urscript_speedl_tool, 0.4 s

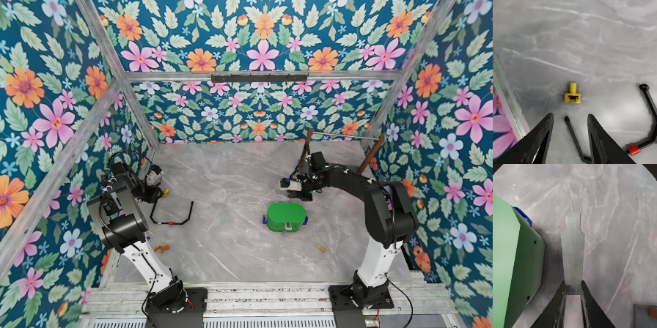R 178 813 488, -57 81 13, -1 -16 99, 19. L -397 829 509, 22 86 45, 89 0 -45, 47. Camera 888, -1 78 63, 100 1 0

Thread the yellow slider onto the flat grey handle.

speedl(in_tool([0.041, 0.031, 0.032, 0.03, 0.17, -0.24]), a=5) # right
rq_move(255) # right
speedl(in_tool([0.004, -0.003, 0.000, 0.00, 0.01, 0.01]), a=5) # left
rq_move(129) # left
